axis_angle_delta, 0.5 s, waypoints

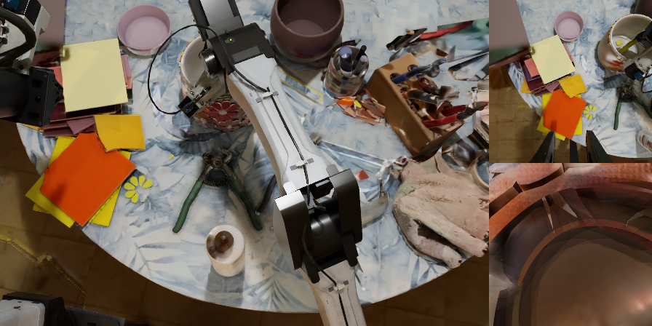R 497 51 103, 45 7 -89, 50 81 31, 17. L 304 266 293, 50 -2 -87, -2 -100 1, 32. Camera 60 -55 870, 32 7 -94, 20 -98 0

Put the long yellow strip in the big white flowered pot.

right position: 0.2 1.2 1.6; rotation: 0.42 -0.72 0.55 3.4; gripper: 1.2
left position: 0.0 0.0 0.0; rotation: -0.02 -0.98 -0.22 0.1
